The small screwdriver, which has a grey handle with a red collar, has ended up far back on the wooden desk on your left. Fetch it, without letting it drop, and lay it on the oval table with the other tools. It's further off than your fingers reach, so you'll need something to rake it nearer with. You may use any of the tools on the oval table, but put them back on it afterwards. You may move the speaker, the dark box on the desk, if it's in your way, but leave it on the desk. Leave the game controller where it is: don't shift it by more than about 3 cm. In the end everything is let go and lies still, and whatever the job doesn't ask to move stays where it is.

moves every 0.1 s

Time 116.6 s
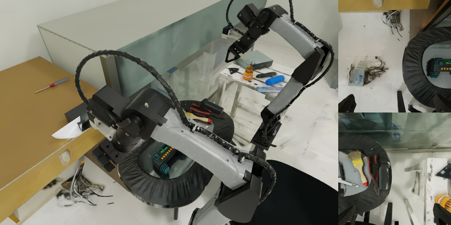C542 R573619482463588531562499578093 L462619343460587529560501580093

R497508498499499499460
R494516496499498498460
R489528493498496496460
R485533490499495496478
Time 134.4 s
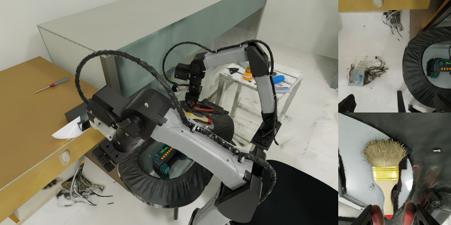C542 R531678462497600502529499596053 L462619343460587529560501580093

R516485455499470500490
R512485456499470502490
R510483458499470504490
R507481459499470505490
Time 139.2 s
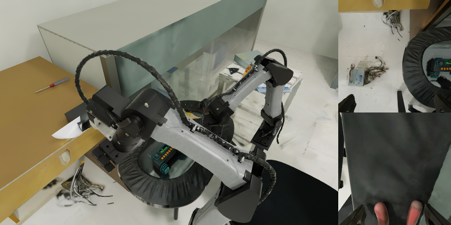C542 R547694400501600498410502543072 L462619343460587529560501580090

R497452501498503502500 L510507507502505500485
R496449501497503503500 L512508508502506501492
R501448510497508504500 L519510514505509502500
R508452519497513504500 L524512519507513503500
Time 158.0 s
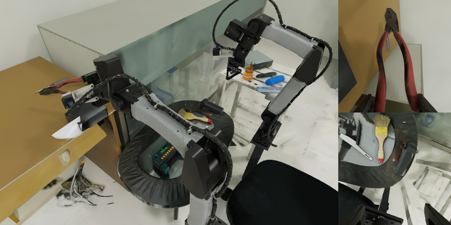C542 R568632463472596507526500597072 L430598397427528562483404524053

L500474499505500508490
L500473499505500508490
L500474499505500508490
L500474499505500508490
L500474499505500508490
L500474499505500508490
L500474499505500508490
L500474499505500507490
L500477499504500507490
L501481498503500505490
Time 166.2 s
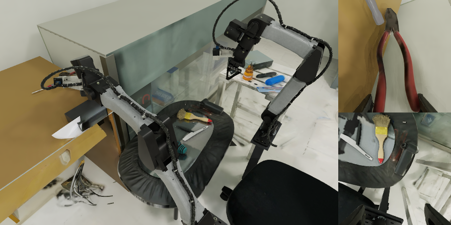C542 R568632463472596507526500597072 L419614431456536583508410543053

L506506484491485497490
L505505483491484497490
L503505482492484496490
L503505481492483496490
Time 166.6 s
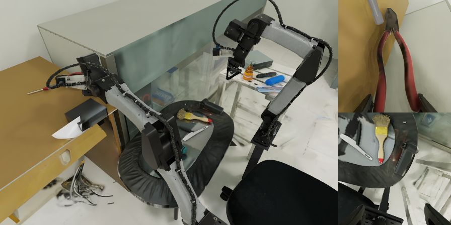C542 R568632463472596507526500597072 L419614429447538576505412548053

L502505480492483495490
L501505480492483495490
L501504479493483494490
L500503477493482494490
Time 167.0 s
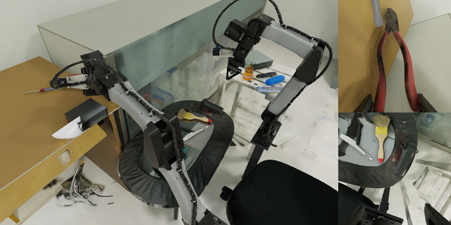C542 R568632463472596507526500597072 L418613426438541567499414552053

L498503475493482494490
L497503475493482493490
L496503475494484493490
L496504478495486494490
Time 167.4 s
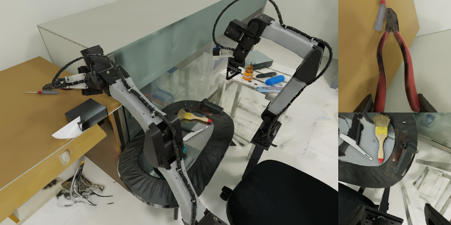C542 R568632463472596507526500597072 L417611420432546557489416554053

L496507481495489495490
L496508484496490495490
L497507488497492496490
L496507487497492496490
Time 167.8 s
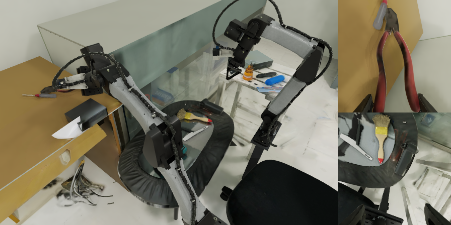C542 R568632463472596507526500597072 L417610418431548554485418555053

L495507486497492496490
L495506484497492496490
L494507484497492497490
L495508486497493497490
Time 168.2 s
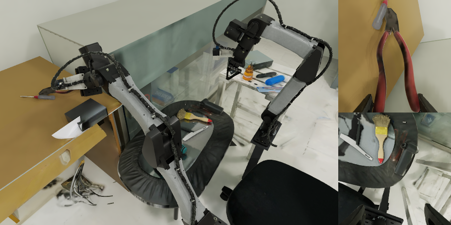C542 R568632463472596507526500597072 L416610416430549552483418555053

L497508489497494497490
L498508490497494497490
L498508491497494497490
L498508491497494497490
L498508491497494497490
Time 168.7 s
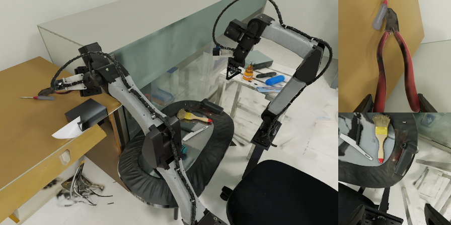C542 R568632463472596507526500597072 L416610415430549551482418555053

L498508491497495497490
L497508492497495498490
L497508492497495498490
L497508492497495498490
L497508492497495498490
L497508492497495498490
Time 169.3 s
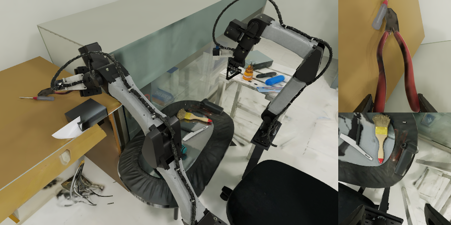C542 R568632463472596507526500597072 L416610415429549551482418555053

L498508493498495498490
L499508495498496497490
L500507496498498497490
L501507497498499497490
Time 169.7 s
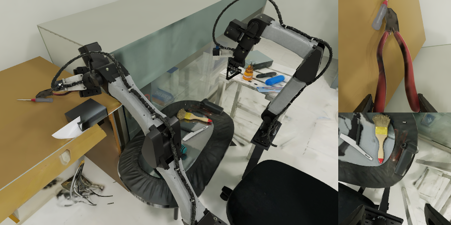C542 R568632463472596507526500597072 L415610414428550548480419555053

L500508498
L500508499
L500508499
L500508499
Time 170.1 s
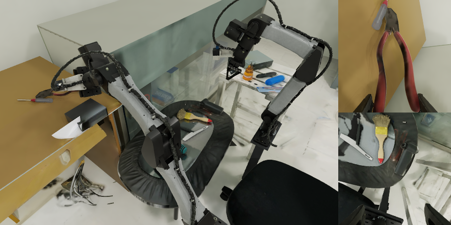C542 R568632463472596507526500597072 L415610413428550548480419555053

L500508500
L500508500
L500508500
L500508500
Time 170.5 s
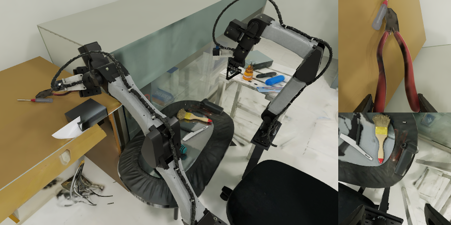C542 R568632463472596507526500597072 L415610413428550548480419555053

L500509500
L502508499500499498490
L504507498501498498490
L507506496503497497490
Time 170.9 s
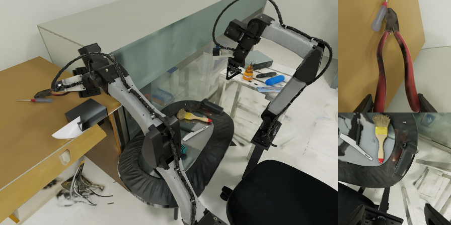C542 R568632463472596507526500597072 L414610414427549548480418554053

L513503494503498496490
L516502491504498494490
L517501489504498494490
L516500484505500493490
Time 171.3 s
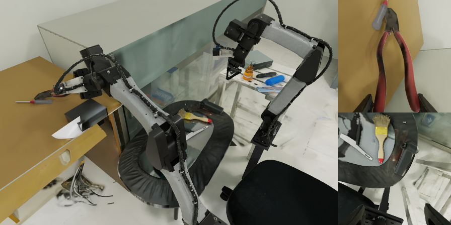C542 R568632463472596507526500597072 L416610412426547548478416550053

L515499480505501493490
L512498474505504492490
L509497468505506492490
L507498466505508492490
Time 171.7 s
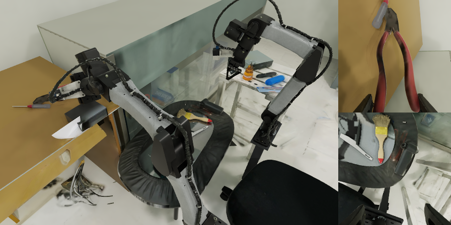C542 R568632463472596507526500597072 L416608403428548551475415546053

L507498467504510492490
L509499470503512493490
L511500472502514493490
L514501472502516494490
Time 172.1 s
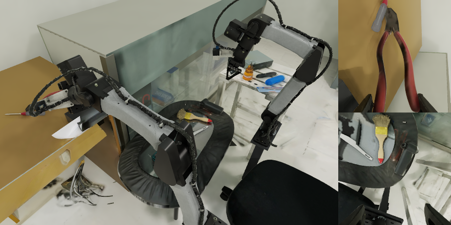C542 R568632463472596507526500597072 L413607391433549556474414543053

L514501471502516494490
L515502471501516495490
L515502472501516495490
L516502473501516495490
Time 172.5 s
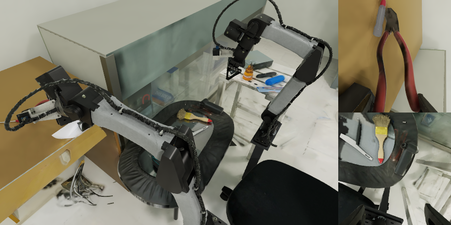C542 R568632463472596507526500597072 L411606380439549563476414544053

L517502474502517495490
L516503474502517495490
L517503477502516495490
L518503484502514495490
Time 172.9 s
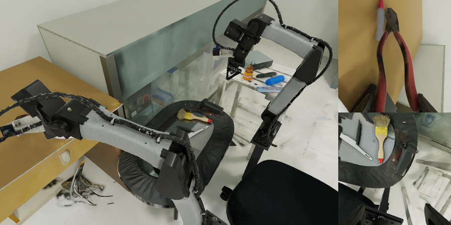C542 R568632463472596507526500597072 L410606369446548569480413545053

L518502489502512495490
L517502493502512495490
L516502494502511495490
L514503496502510495490
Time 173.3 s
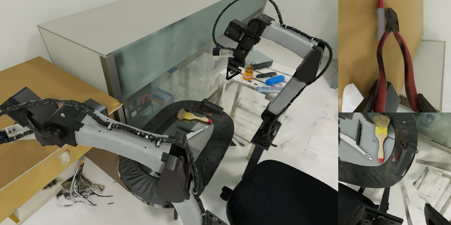C542 R568632463472596507526500597072 L411606364450549572481413546053

L512503498503510496490
L510504500503509496490
L510503499503509496490
L509503499503509496490
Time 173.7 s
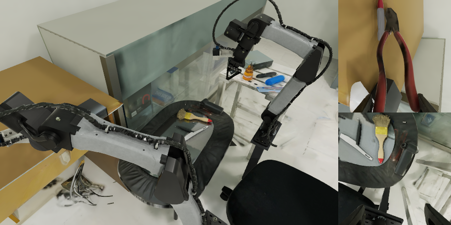C542 R568632463472596507526500597072 L411606361453549574482413546053

L510503501503508496490
L510503504503507496490
L510503506503506496490
L510503506503506496490
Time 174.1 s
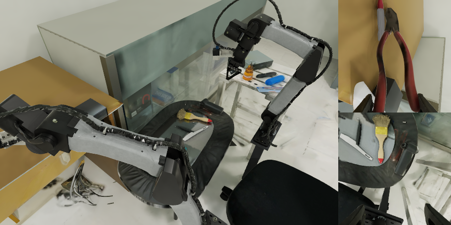C542 R568632463472596507526500597072 L411606360454548574483413546053

L510503506503506496490
L510503507503506496490
L510503507503506496490
L510503507503506496490
L510503507503506496490
L510503507503506496490
L510503507503506496490
L509503507503505496490
L508503506502504497490
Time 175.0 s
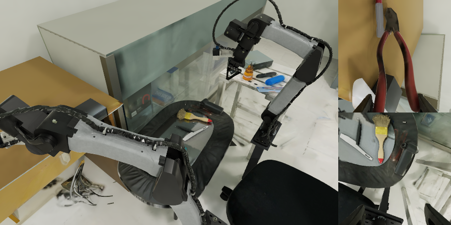C542 R568632463472596507526500597072 L412606361456548576484412545053

L505503504501502497490
L504503503501502497490
L504503503
L503503503
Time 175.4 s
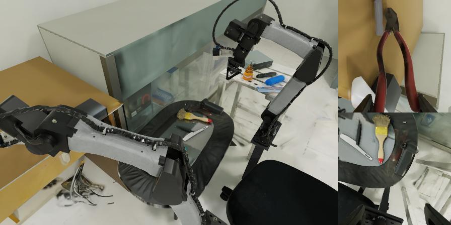C542 R568632463472596507526500597072 L413605361458547577484412545053

L503503503
L502503502
L502503502
L502504502
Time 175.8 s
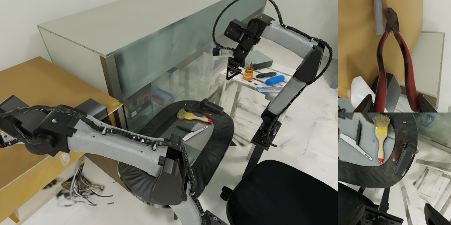C542 R568632463472596507526500597072 L413605361458547577484412545053

L502504502
L502504502
L502504502
L502504502
L500496503501501500490
L498488505501501501490
L497472507501500505490
L496459509502500508490
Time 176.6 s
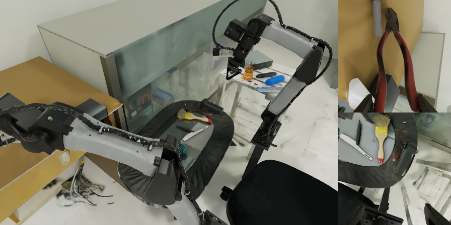C542 R568632463472596507526500597072 L411603362458548577482412545053

L511454506502501514490
L528455504501502517490
L529468503500502514490
L535464501500503518490
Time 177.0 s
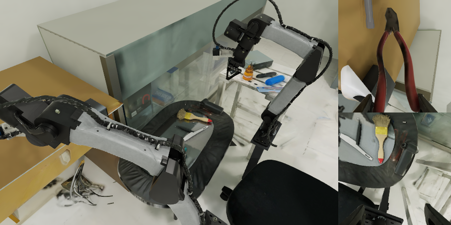C542 R568632463472596507526500597072 L417599362458547578485412545053

L539461499500504523490
L545464497499505524490
L548464499499506526490
L547465501499508528490
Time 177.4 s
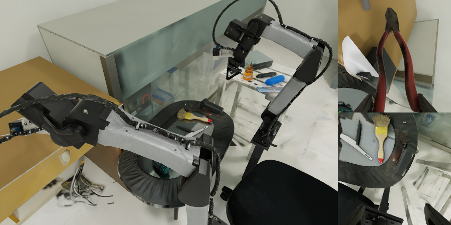C542 R568632463472596507526500597072 L431596361458545579495412547053

L546471502498509527490
L532474502499507523490
L531481503499508523490
L533488504499510522490
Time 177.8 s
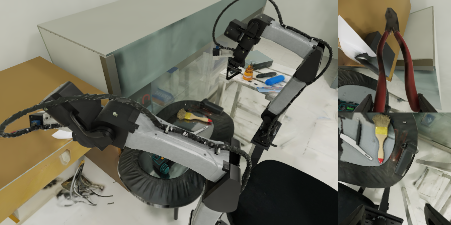C542 R568632463472596507526500597072 L442596360458543580508414550053

L542493505499512522490
L534486505500511521490
L535483506501512523490
L537485507500514523490
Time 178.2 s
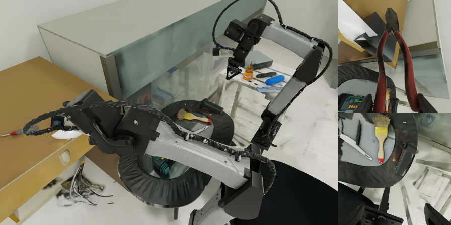C542 R568632463472596507526500597072 L453599361462542582520417552053

L543493508499515522490
L535490507500513519490
L536492508500513519490
L537495510499514519490
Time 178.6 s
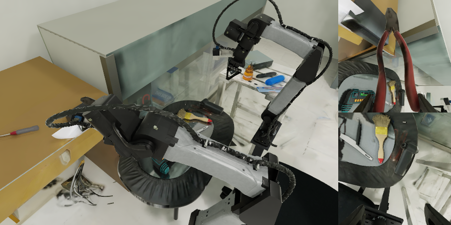C542 R568632463472596507526500597072 L464601362468541585534421551053

L544500512498515519490
L533495509500512517490
L531498508500511517490
L530504509499511518490
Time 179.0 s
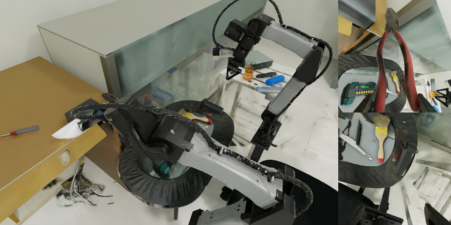C542 R568632463472596507526500597072 L476605365477542588547426548053

L535510512499513518490
L535510512499514520490
L530509512501513522490
L526508512502513522490
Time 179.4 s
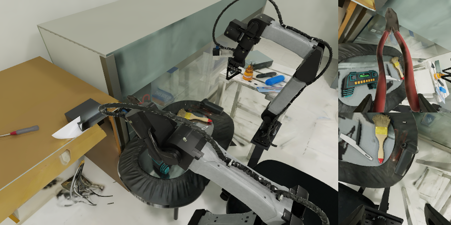C542 R568632463472596507526500597072 L490614369489545589560432542053

L524510513503512522490
L523510514504512522490
L522510515505512522490
L521510515507512522490
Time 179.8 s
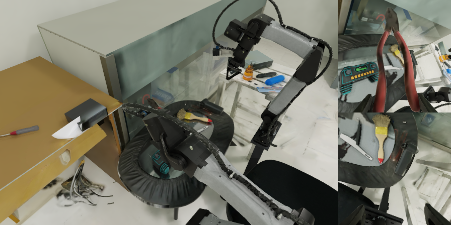C542 R568632463472596507526500597072 L501624372499547588572440533053

L520510515508512522490
L521510516509512522490
L511498513510507518490
L510498514511507518490
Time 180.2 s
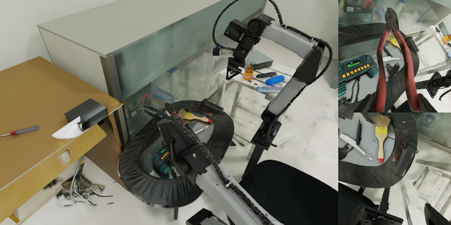C542 R568632463472596507526500597072 L510633375507549587582447523053

L512500516512508518490
L519507518512511519490
L514500515511508516490
L510499518512507516490
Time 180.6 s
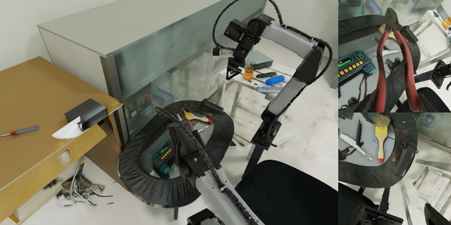C542 R568632463472596507526500597072 L518642377514551585588454512053

L511498522514508516490
L517505526513511517490
L510500522512507514490
L509499523513507514490
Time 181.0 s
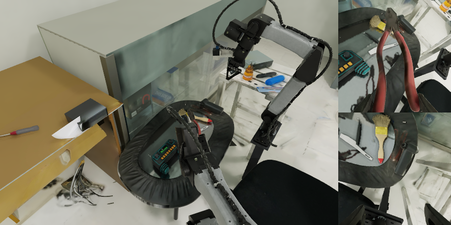C542 R568632463472596507526500597072 L524650381521552583592462501053

L511499525515508514490
L518505528514511515490
L513499522513508512490
L512497523514507512490
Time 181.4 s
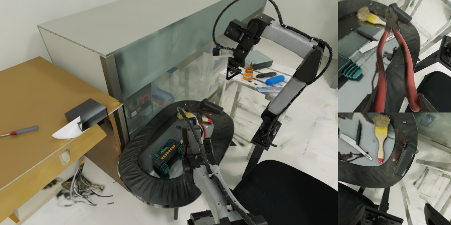C542 R568632463472596507526500597072 L530659385527555579594469490053

L513496527516508513490
L520503530515512514490
L513499524514508511490
L513498525515508511490
